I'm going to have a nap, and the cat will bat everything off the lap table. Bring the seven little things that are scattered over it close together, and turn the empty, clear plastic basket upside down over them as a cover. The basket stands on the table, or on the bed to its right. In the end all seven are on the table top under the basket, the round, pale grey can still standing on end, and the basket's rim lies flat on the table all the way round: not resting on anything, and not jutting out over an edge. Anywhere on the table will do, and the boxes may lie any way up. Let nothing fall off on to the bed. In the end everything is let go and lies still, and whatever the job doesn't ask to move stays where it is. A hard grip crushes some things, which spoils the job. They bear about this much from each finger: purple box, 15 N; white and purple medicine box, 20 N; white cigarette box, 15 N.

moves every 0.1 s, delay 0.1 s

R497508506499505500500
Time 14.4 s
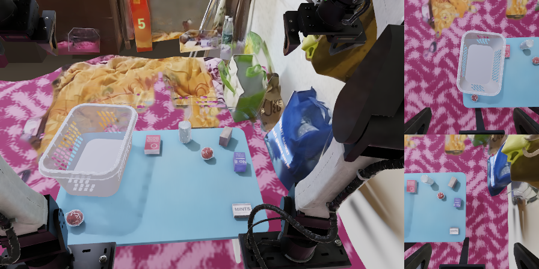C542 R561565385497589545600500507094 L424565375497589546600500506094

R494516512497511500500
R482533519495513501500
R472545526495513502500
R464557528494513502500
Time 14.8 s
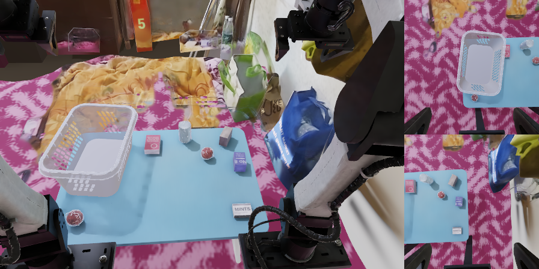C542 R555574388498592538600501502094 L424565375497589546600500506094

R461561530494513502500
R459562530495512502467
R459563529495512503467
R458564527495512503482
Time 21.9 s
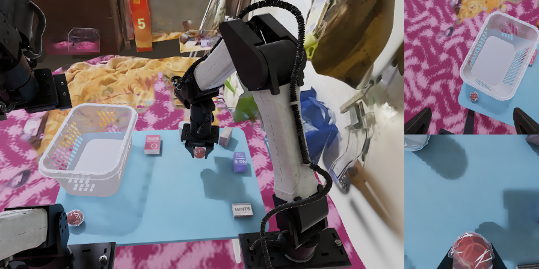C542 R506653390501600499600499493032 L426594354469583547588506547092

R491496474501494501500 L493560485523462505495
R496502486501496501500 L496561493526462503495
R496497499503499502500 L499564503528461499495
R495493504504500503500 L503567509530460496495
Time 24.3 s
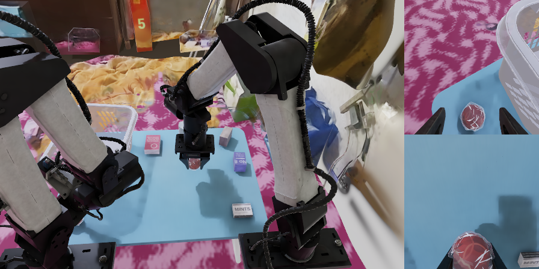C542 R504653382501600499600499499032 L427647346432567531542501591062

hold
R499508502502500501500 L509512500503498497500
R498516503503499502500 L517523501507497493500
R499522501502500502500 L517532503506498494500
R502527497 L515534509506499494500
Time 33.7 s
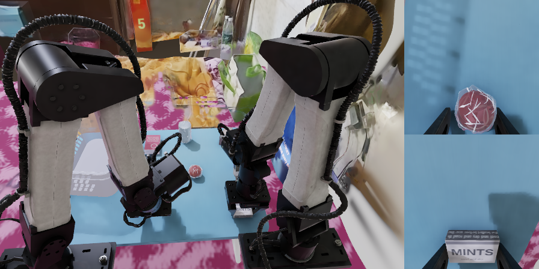C542 R537665353500600499600500507052 L477664357495587549600501509049

R500500500500500500495
R500500500500500500495
R500500500500500500495
R500500500500500500495
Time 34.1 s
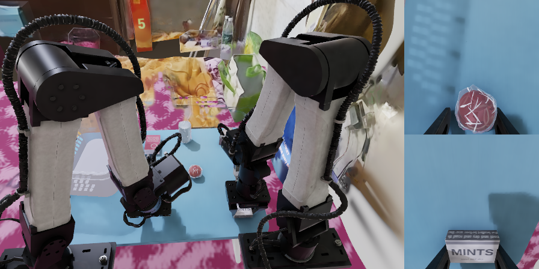C542 R537665353500600499600500507049 L477664357495587549600501509049

R500500500500500500495
R501496498498501499509 L496492494496502505500
R502492496496501498500 L491483489491504510500
R501485495495502498500 L498464501490507508500
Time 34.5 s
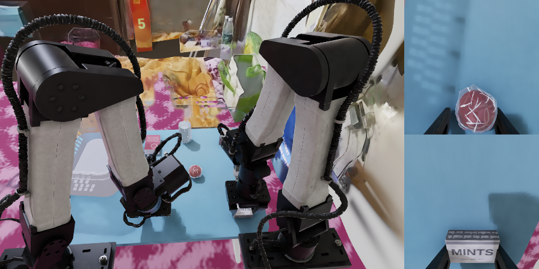C542 R537665353501600498600499507049 L475663356493588547600504508049

R501478495495503498500 L508448515490510504500
R493472500498504499500 L516448539491511500517
R488470502499505499500 L518456553491513500517
R480471503498506499500 L516470560489513502509
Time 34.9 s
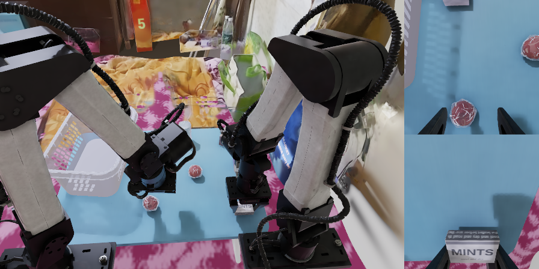C542 R536660354501600497600499505049 L481646370497589546600503502066

R473472504498506498500 L517478561488513502500
R468474506499507499500 L517485561486513502500
R466476506500507499500 L517487561486512501500
R467481505499507499500 L518490562487512500500
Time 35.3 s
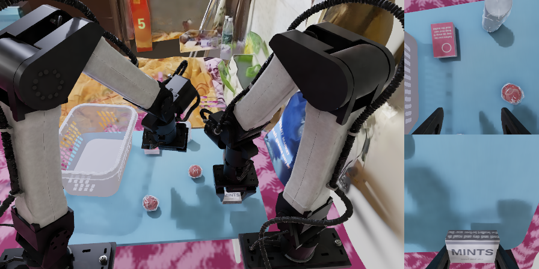C542 R526653358501600499600499504049 L487639395499592540600504494066

R468485504498506499500 L518493562488512500500
R470491504498506499500 L517500557490511499500
R471494504499505499500 L516505552491509499500
R474499504499504500500 L511513535493506498500
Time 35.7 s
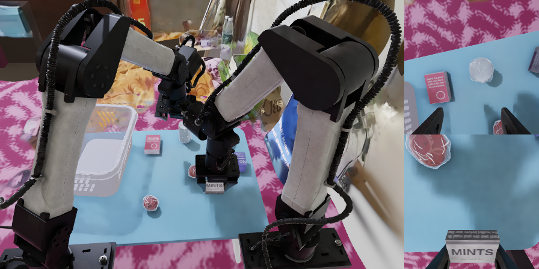C542 R515650362499600501600501503049 L492638419502593537599503486066

R476501505500504500500 L508517523495504498500
R482505503499503500500 L504513507495503498500
R484507503 L504506503496502498500
R489506501500502500500 L505498502498501497500
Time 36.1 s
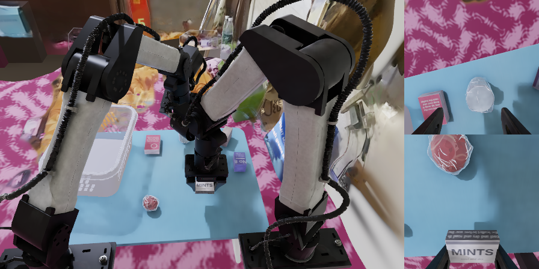C542 R511653362501600499600499502049 L493643425502594533598503483066

R492505501500502500500 L504495502499501497500
R492501502 L504496502499500497500
R492499502 L504496502499500497500
R492498503 L503496502
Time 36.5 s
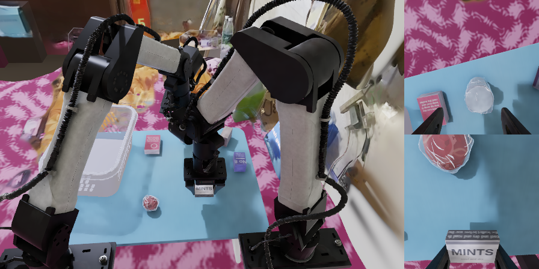C542 R511655362502600498600498502049 L494643425504594533598502483066

R492498503 L502498501
R492498503
R492498502 L500503498
R492498502 L500503499
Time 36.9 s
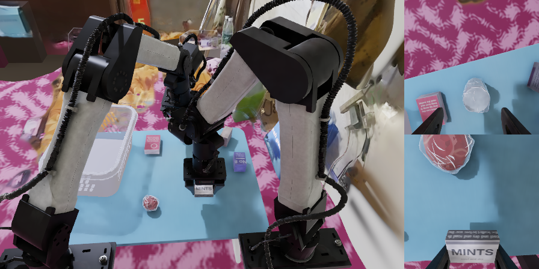C542 R510655362502600498600498501049 L494642425505594533598501482066

R495498502
R498499502
hold
hold
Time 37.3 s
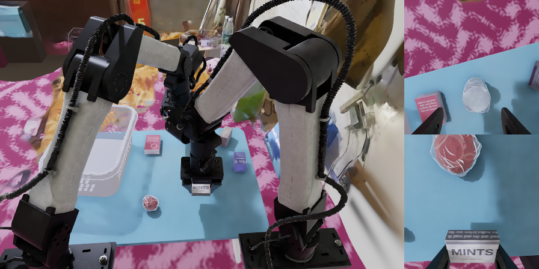C542 R509654362501600499600499500049 L494642425505595532598501482066

hold
R496508501501496502500 L503506502502500499500
R491515501503491503500 L506514503503499499500
R493521500502493503500 L506522501503500499500
R497522497501494501500 L505528498
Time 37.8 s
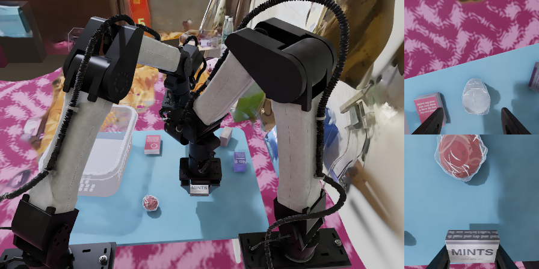C542 R506657363499600501600501503049 L495644426506594533599500483066

R503520495500496500500 L502529495
R505517494499497499500 L502526496501500500500
R505513494499497499500 L503520498
R505512494499497499500 L503517498
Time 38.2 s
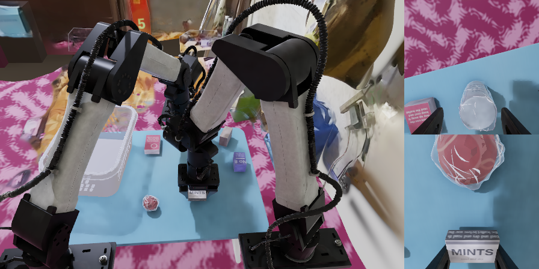C542 R506662363499600501600501503049 L494651425505594533599500483066

R507510492499497499500 L502516496500500500495
R508509490498497498500 L501516494499500501495
R508507490498497498514 L501513494499500501495
R507505492498497498513 L502509496500500500495
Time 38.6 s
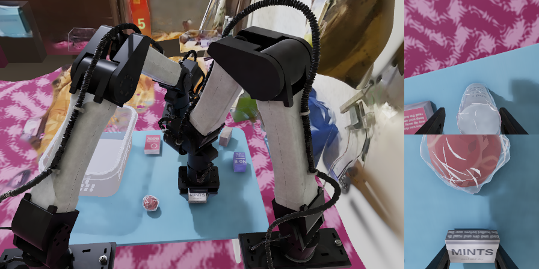C542 R507664363500600501600500503054 L494654424505595531599501483061

R507504492498497498507 L503506497501501500495
R507504492498497498500 L503505497501501500495
R507504492498497498500 L502505497501500500495
R506503493498497499500 L502505497501501500495
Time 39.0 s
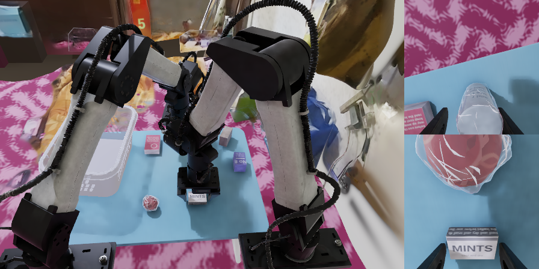C542 R507665363500600500600500503061 L494655425505595532599501483054

R506503493499497499500 L502505496501501500495
R504502495499497499500 L503503497500501500495
R501501498 L503500499500500500495
L503498501501500500495
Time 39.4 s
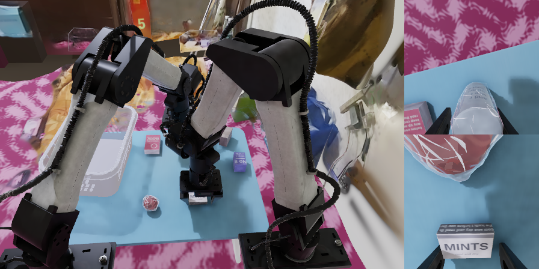C542 R509665361501600499600499505061 L494656423505595531598501482047

L501498501501500500495
L500498501501500500495
L499499501500500500495
L499499500500500500495
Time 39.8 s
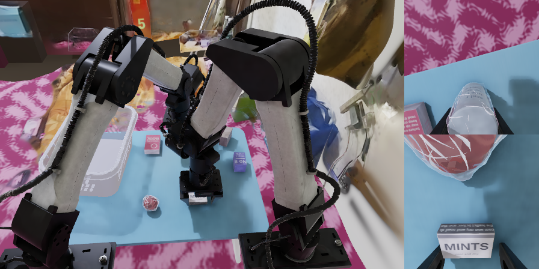C542 R509665361501600499600499506061 L495656423505595532598501482039

L499499500500500500495
L499499500500500500495
L499499500500500500495
L499499500500500500495
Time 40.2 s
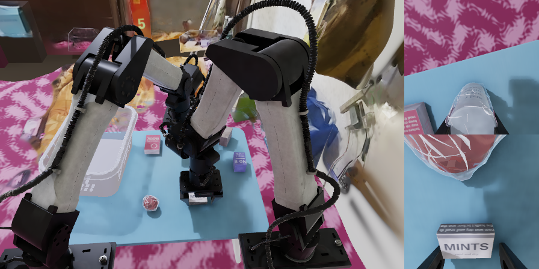C542 R509665361501600499600499506061 L495656424505595532598500482033

L499499500500500500495
L499499500500500500495
L499499500500500500495
R503487499498499498500 L498488499499499501509
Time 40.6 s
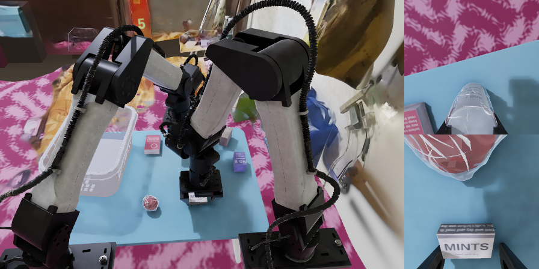C542 R509665361501600499600499506061 L495656424505595532598500482033

R507475496495497495500 L498477497498499501500
R519460507495496495500 L492461484500499500500
R531448520496496497500 L487444472503498499500
R545447537498498500500 L479440452505498498500
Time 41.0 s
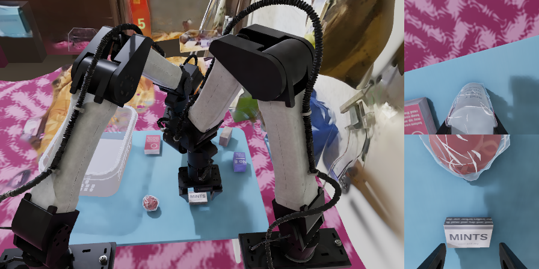C542 R510658364503600497600497509061 L492653418504595530598501483033

R554453546498499500500 L476444444506498497500
R558466548498500499500 L476461438506498498500
R557473548498499500500 L477476439506498498500
R550485547500500500500 L481491449506499498500
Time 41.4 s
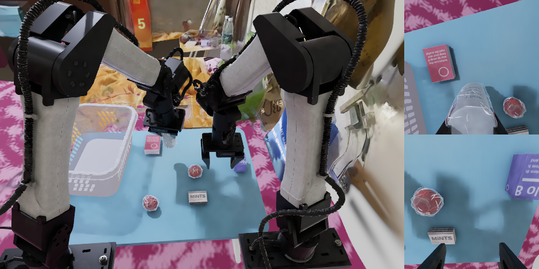C542 R526646384500600500600500502061 L483641395505595530599500484033

R545498545501501500500 L484499460507499498500
R532514523497502499500 L490506477505499499500
R523522507495502498500 L493511487503500500500
R512515500497501499500 L499504500504500500500
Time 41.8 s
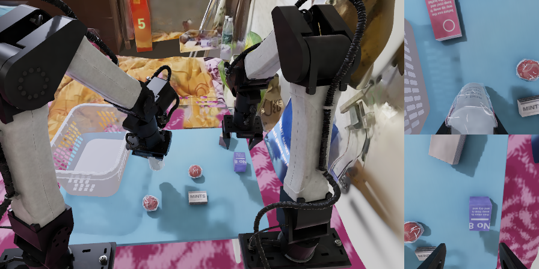C542 R538648395500600499600500498061 L477645381504596528599500483033

R507507502 L501499505505500500500
R504500505 L502496507504500500500
R504499504 L501496505504500500500
R505499503 L500496503
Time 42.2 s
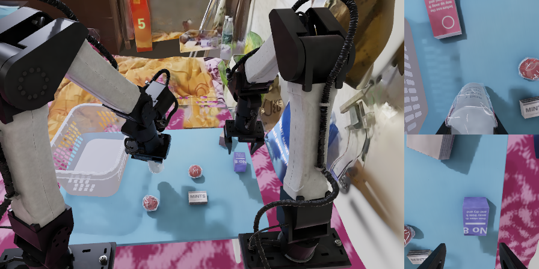C542 R538650395500600498600500499061 L477645381505595530599500483033

R505499503 L500497503
R505499502 L500496503
R503499501 L500496503
L500496502
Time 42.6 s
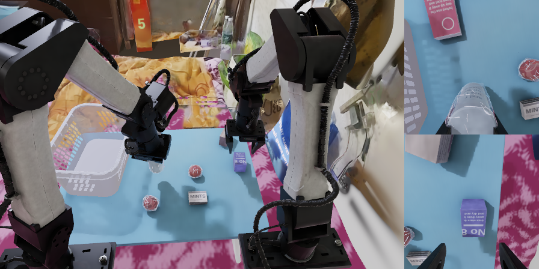C542 R539650395500600498600500498061 L477645381505595531599500483033

L500497502
L500497501
L500497501
hold
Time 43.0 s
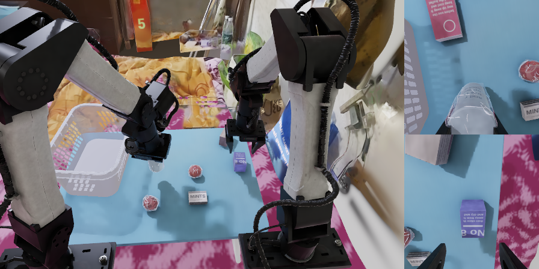C542 R539650396500600499600500498061 L477645382505594532599501483033

hold
hold
hold
hold
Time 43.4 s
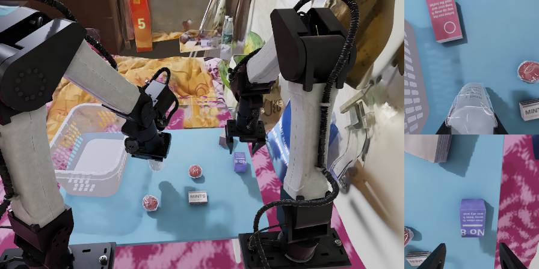C542 R539651395500600498600500498061 L477644382505594533599500484033

hold
R499507505502500500500 L498507501501491499500
R498516509504499501500 L496513503503483498500
R498524507503499501500 L497520501502486499500
R499530503 L499525500500493499500
R500532499 L499526499499497500500
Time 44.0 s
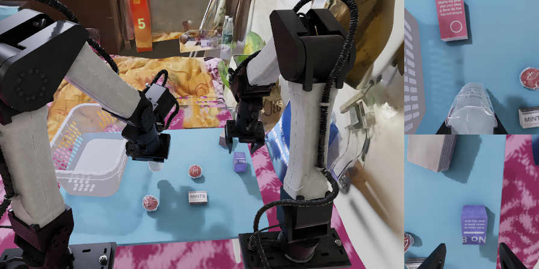C542 R538654397499600503600501498061 L477647382503593536600499494033

R501530497498500499500 L499524498498499501500
R501525497 L499520499
R500522498498500499500 L499518499
R501520495497500499495 L498517496497499502500
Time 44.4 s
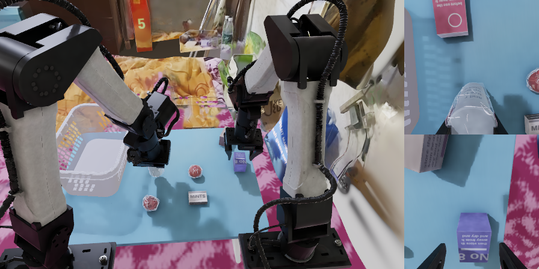C542 R539659396499600502600501499061 L476651382503593536600499494033

R501519493495500499495 L496517494496499502500
R501516493496500499495 L497515495496499502526
R501513494496500499495 L497513496497499502526
R500511495497500500495 L497511496497499501514
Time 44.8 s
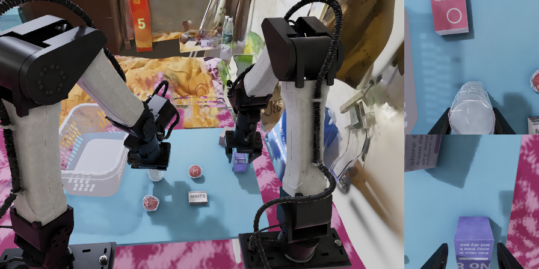C542 R539661396500600501600500499054 L476653381502594535600500494058

R500511495497500500495 L497511496497499501500
R501511495497500499495 L497511496497499501500
R501511494497500499495 L497511496497499501500
R501509495497500499495 L497509496
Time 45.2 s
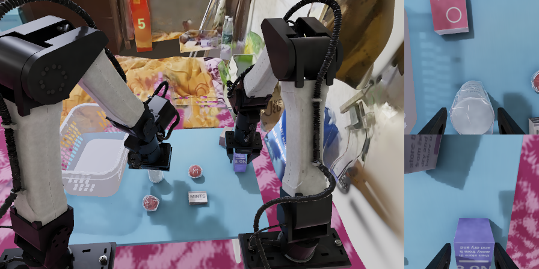C542 R539663396500600500600500499047 L476654381502594534600500494058

R500505497498500500495 L498505498
R500502499499500500495 L499502499
R500500500500500500495
R500500500500500500495
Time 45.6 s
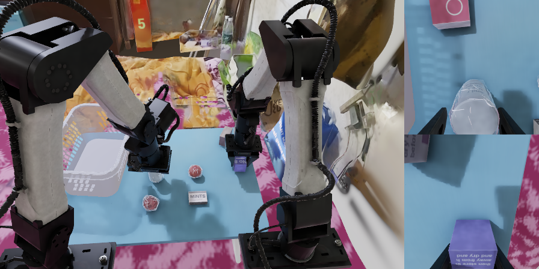C542 R539664395500600499600500499041 L476655380501595533600501494058

R500500500500500500495
R500500500500500500495
R500500500500500500495
R500500500500500500495
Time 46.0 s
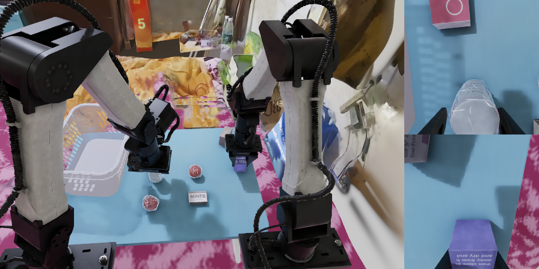C542 R539664395500600499600500499034 L476656380501595533600501494058

R499500500500500500495
R500500500500500500495
R500500500500500500495
R500500501500500500495
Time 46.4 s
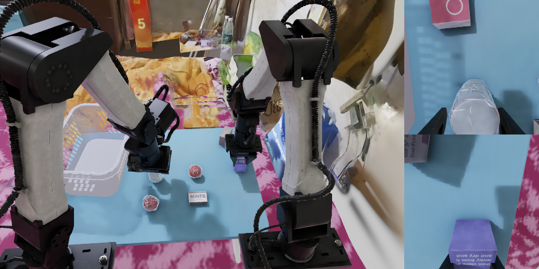C542 R539664395500600499600500499028 L476656380501595533600501494058

hold
hold
hold
R499487496497503499509 L497489494496500503500
R498475492495505499500 L493477488491500505500
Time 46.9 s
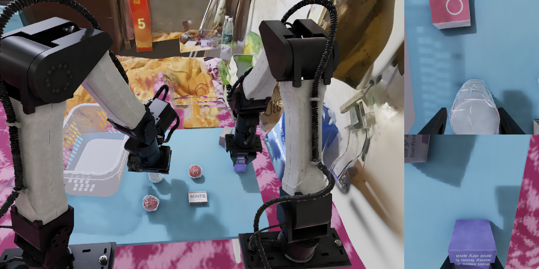C542 R539664395500600499600500499028 L476656380501595532600501495058

R481462483496506499500 L493453485490503506500
R465450475499508499500 L496428488492507505500
R451452474504506501500 L498412497490521506534
R448463473505504502500 L496411501486535509534
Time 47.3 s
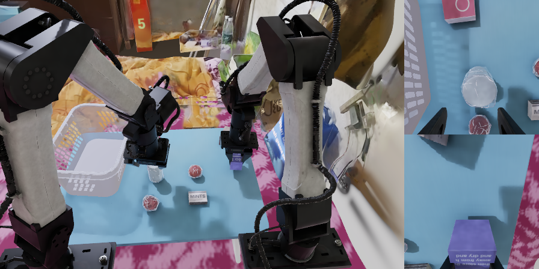C542 R529654391500600499600500497028 L475640380498596527599505490075

R468488472501503501500 L492430511481546514518
R485503475497502499500 L485448516478551517500
R496503484498503499500 L482476523476554520500
R498499494500503500500 L482496526474556522500
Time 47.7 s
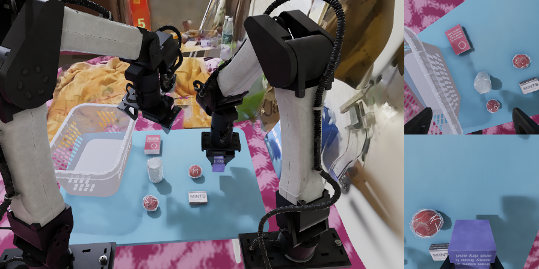C542 R521653384501600498600499499028 L475620394495598520586514451092

R498498497500503500500 L482516528475558522500
R498497498 L482526532477558521500
R498497498 L482541533479555521500
R498497498 L482551536481552521500
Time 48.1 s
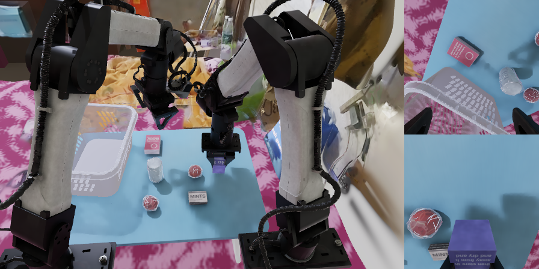C542 R521653384501600498600499498028 L474631408483598506546513412092

R498497498 L485553528484544518500
R499497498 L486550521486536516500
R500498498 L489536510489526511500
R500498499 L493526507492518508500
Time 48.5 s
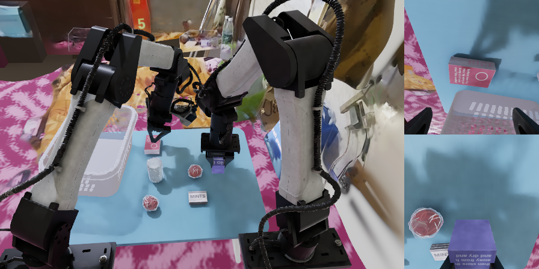C542 R521653384501600498600499496028 L471652415470595499511503401092

R500498499 L496511504495511505500
R500497499 L497500504498507503500
R500497500 L497494504499505502500
R500497500 L497493503499504502500
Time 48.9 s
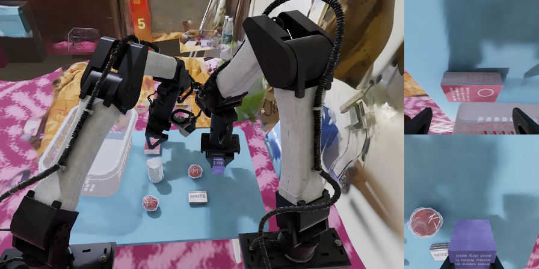C542 R521654383501600498600499496028 L470656415468595498504499400092

R500497500 L498493502499503502500
R500497500 L498493502499503502500
L497494500499502502500
L496497496498501502500
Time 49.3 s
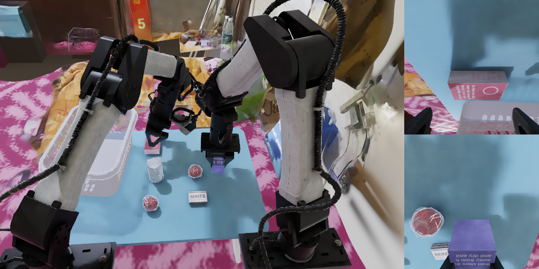C542 R521653384500600499600499496028 L471655417468595501502501400092

L497498494497501502500
L498499495497500502500
L498499496
L499500498
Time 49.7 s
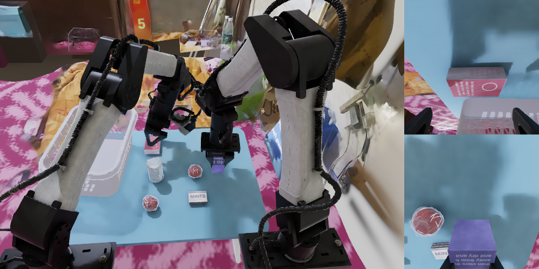C542 R521653383501600498600499496028 L470654417466594499501500400092

L499502497
L500503498
L500503499
L500502499
